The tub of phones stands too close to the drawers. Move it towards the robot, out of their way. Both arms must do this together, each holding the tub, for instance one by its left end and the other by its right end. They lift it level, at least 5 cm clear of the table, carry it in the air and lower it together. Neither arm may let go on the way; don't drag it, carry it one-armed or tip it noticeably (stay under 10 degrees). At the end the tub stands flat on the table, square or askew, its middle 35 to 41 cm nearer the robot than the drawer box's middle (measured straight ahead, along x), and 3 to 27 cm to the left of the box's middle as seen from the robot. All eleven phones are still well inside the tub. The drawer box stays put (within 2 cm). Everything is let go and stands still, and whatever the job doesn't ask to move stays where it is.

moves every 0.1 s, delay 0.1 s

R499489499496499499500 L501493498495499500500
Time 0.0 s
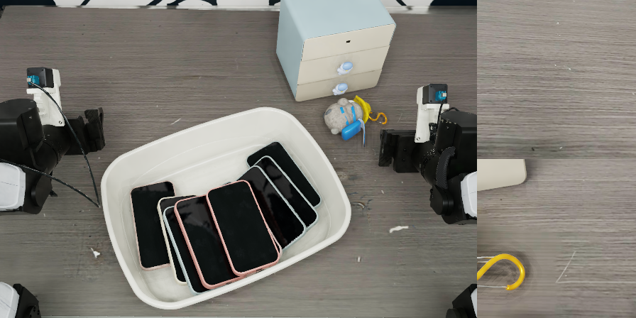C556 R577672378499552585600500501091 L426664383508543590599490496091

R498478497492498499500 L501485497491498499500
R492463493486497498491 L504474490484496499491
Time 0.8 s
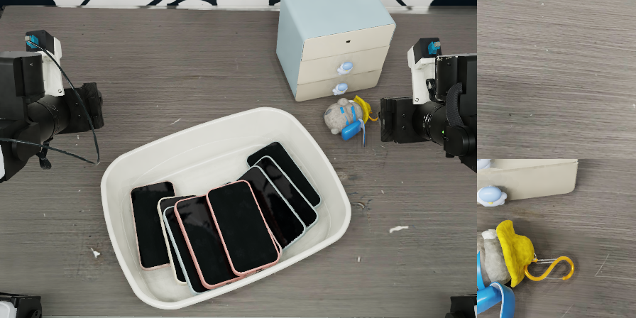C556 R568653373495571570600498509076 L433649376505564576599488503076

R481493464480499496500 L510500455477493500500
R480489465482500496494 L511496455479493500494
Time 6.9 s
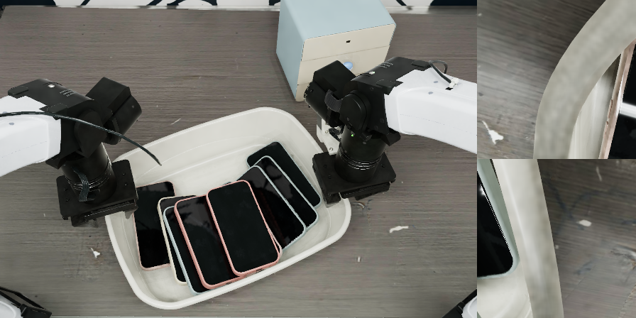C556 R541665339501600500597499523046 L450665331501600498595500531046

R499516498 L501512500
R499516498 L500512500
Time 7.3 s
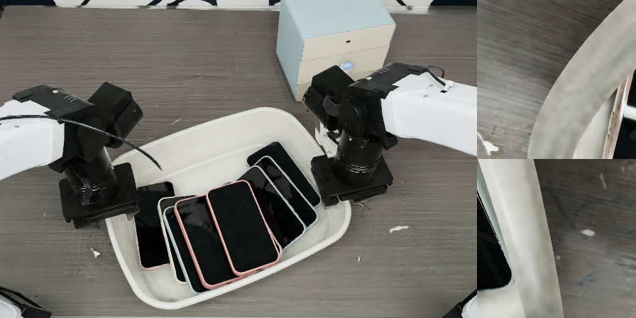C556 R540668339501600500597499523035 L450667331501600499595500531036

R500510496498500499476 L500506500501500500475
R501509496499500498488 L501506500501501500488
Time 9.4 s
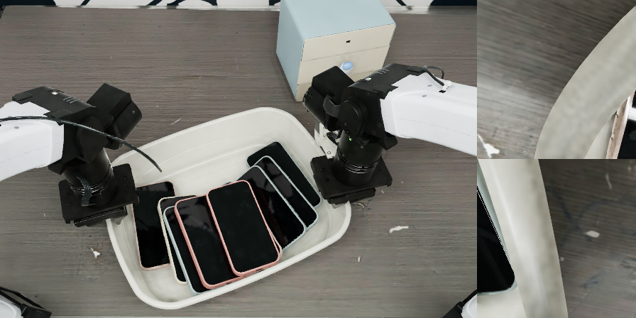C556 R540668339500600499597501523013 L450667331501600498595500532013

R501424496505500500490 L499426503507501502490
R502420496507501500490 L499422505509501502490
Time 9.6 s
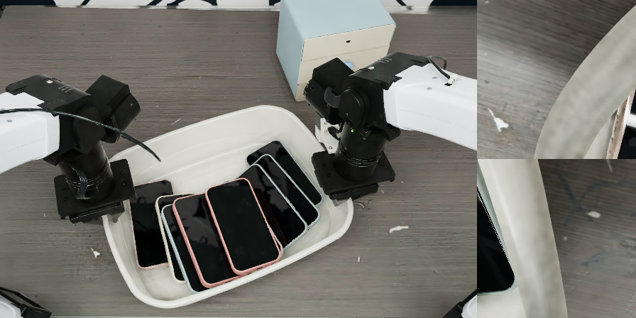C556 R540661338500600497597501523013 L450661330500600496595501532013

R502436488507503500490 L499438503508504502490
R501453478505506500490 L499454500506506502490
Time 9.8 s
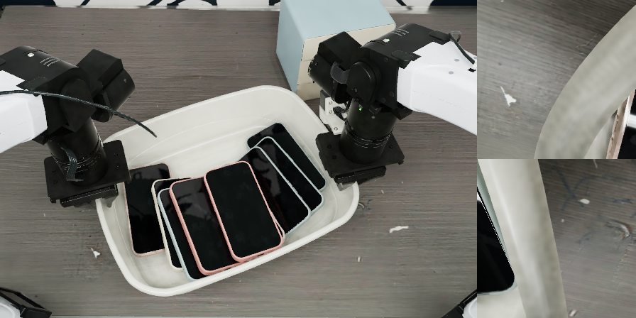C556 R540651339499600499597501523013 L450651331500600499595500531013

R500470469504508500490 L498472497505508501490
R499478467504508500490 L498479496505509501490
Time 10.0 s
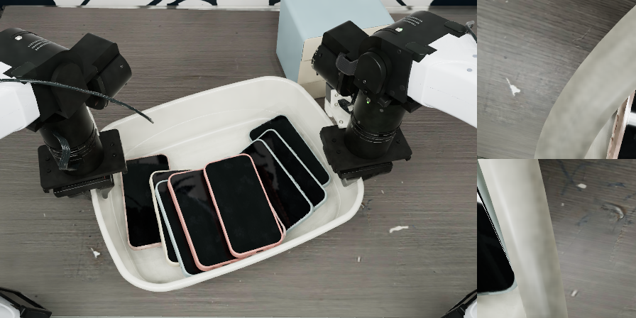C556 R540647336499600499598501520013 L450646331500600499596500529013

R499491471504508500490 L499490499506508501490
R499501477504507500490 L500498501505507500490
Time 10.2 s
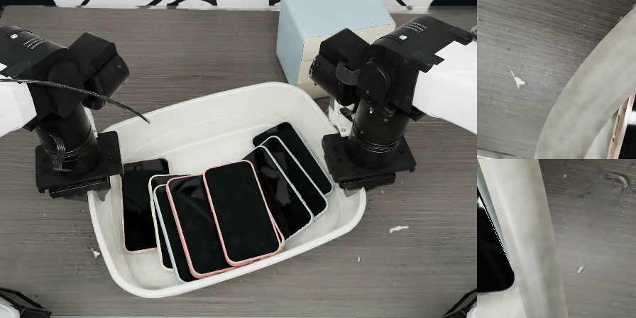C556 R540645330500600498599500516013 L450645329500600498597501524013

R499517487503504499490 L500514503505504500490
R499528496503502499490 L501526505505502500490
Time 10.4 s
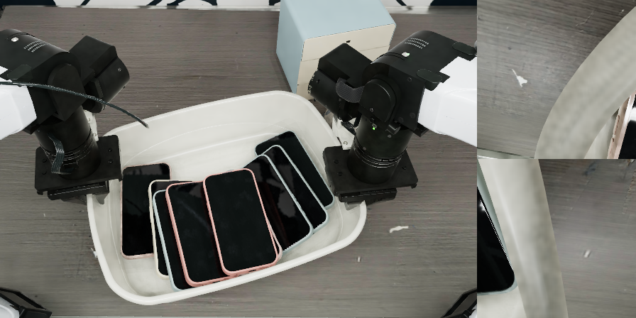C556 R540647326500600497599500512013 L450647328500600496598501521013

R500531502504500499490 L501528507505501499490
R499528506505500499490 L501525510507500500490
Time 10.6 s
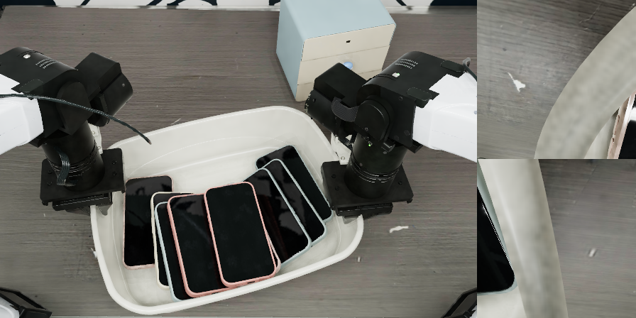C556 R540653324500600495599500511013 L450654327500600495598501520013

R500523508505500499490 L501520511507500500490
R500520508505500499490 L501517511507501500490
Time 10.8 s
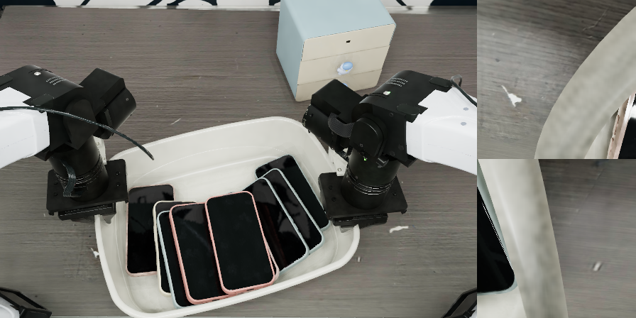C556 R540659323500600495599500511013 L449659327500600494598501520013

R500512507505500499490 L501509511507500500490
R500508507505500499490 L501505511506500500490
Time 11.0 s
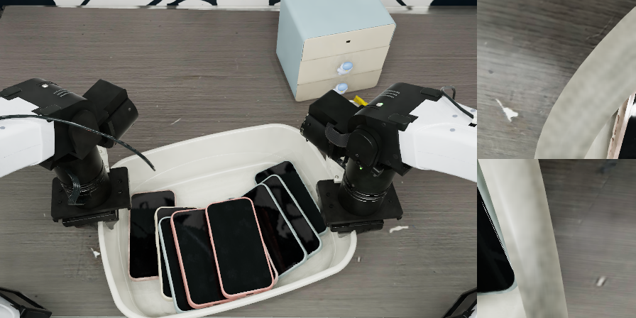C556 R540663324500600495599500511013 L449663327500600494598501520013

R501506507505500499490 L501502511506501500490
R501506507504500499490 L501502511506501500490
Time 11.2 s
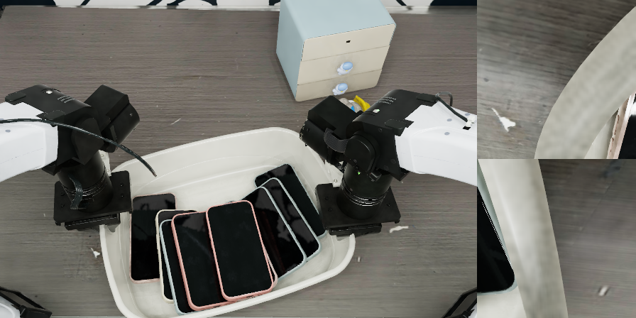C556 R540665324500600495599500511013 L449666327500600495598501520013

R501505507504499498490 L501502510506501499490
R501505506503499498490 L501502509505501499490
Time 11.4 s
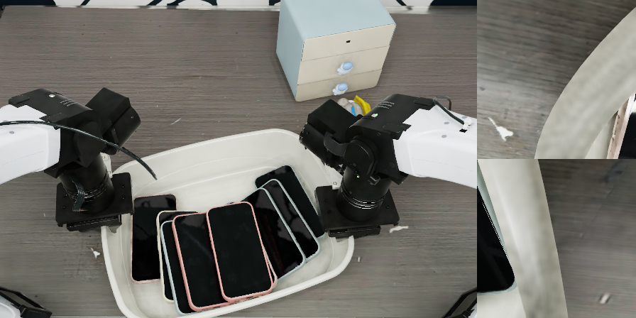C556 R540667324500600496599500511013 L449667327500600496598501520014

R501506504 L501503506504500500490
R502508502 L502505504
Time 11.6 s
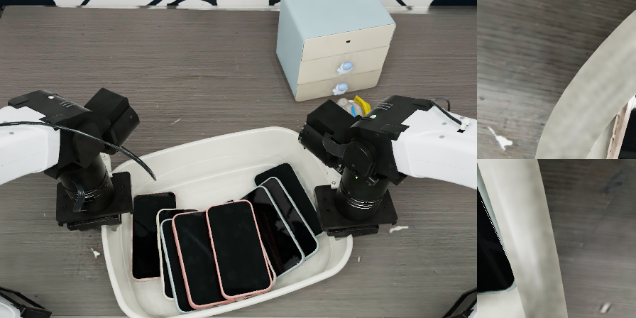C556 R539667325500600498599500511013 L449668328500600497598500520013

R502508501 L502506503
R503507500 L502505503
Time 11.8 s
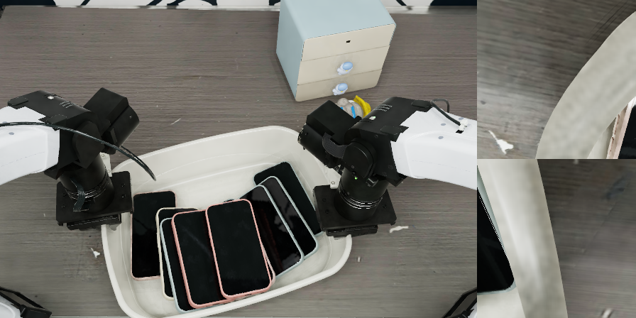C556 R539668325500600498599500511013 L449668329500600498598500520013

R503507500 L502505502
R503507500 L501505501
R503507500 L501505501
R503507500 L501505501
R503507499 L501505501
R503506499 L501505501
R504506499 L501505501
R504506499 L501505501
R504506499 L501505501
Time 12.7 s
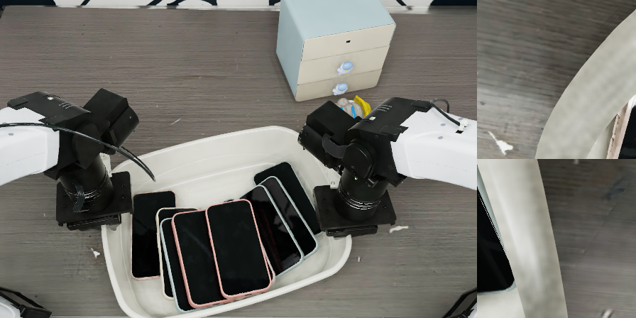C556 R539668325500600498599500511013 L449668329500600498598500520013

R503506499 L501505501
R503506499 L501505501
R503506499 L501505501
R504506499500499498533 L501505501501500500533
R504506499500499498533 L501505501501500500533
R503505499500500498525 L501504502501500500525
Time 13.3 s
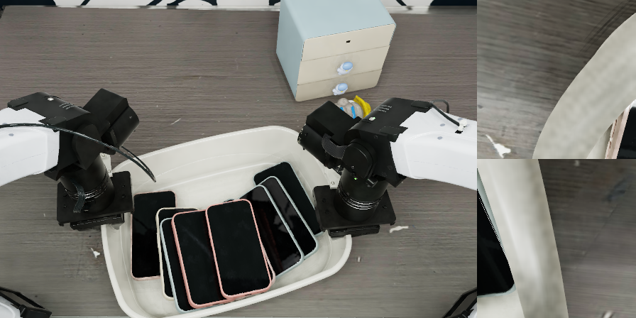C556 R539669325500600499599500511032 L449668329501600499598499520032

hold
hold
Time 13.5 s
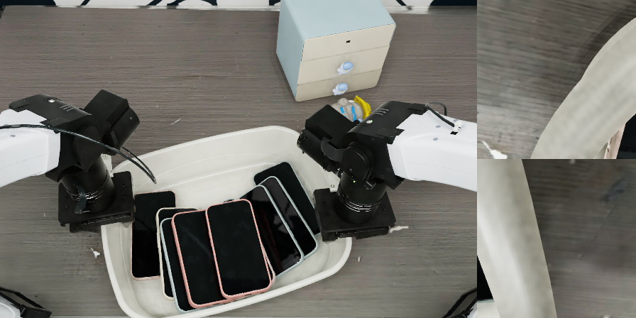C556 R540670325501600498599499511045 L450669330501600500598499520045

hold
hold
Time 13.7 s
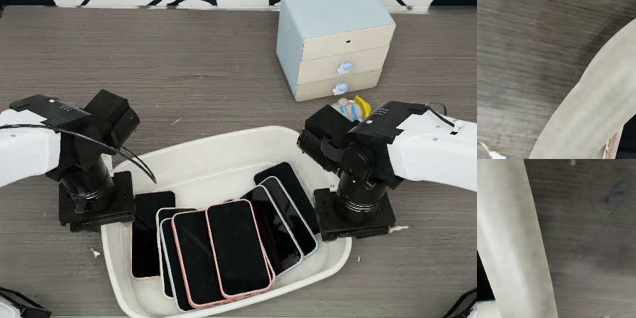C556 R540670325501600498599499511045 L450669330501600500598499520045

R501487500 L500489498
R501475500 L500476498
R500455500 L500456499
R499439501 L500440500
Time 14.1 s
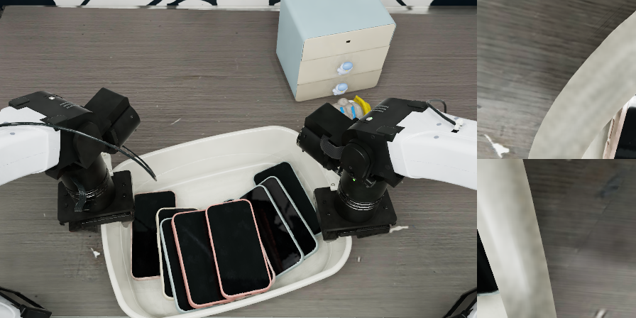C556 R540667325502600498599498512045 L450666330501600499598500520045

R502438498 L498440497
R506446493 L495448491
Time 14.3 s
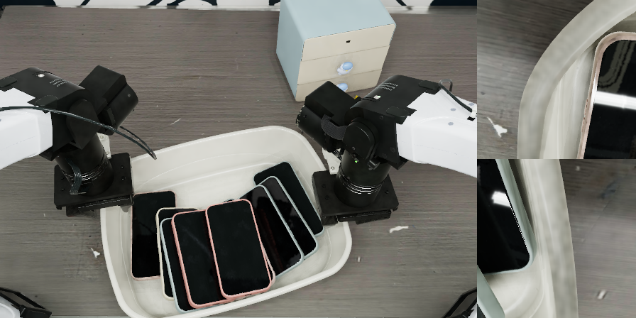C556 R538658328500600501599500512045 L451657332502600502598497520045

R510468489496500497500 L493469487496501502500
R510483490496500497500 L494483488496501502500
